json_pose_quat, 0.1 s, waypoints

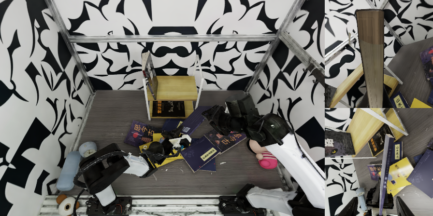R 263 -126 336, 61 40 -69, -33 -66 -68, 54. L 288 -33 217, 74 -65 14, -41 -61 -67, 7. Camera -120 67 891, 62 -1 -78, -1 -100 0
{"right": {"position": [0.263, -0.126, 0.336], "rotation": [0.307, -0.876, 0.276, -0.250], "gripper": 0.054}, "left": {"position": [0.288, -0.033, 0.217], "rotation": [0.010, -0.488, 0.440, -0.754], "gripper": 0.007}}

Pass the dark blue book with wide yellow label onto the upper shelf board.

{"right": {"position": [0.267, -0.133, 0.335], "rotation": [0.291, -0.874, 0.295, -0.254]}, "left": {"position": [0.292, -0.034, 0.219], "rotation": [0.033, -0.492, 0.426, -0.758], "gripper": 0.000}}
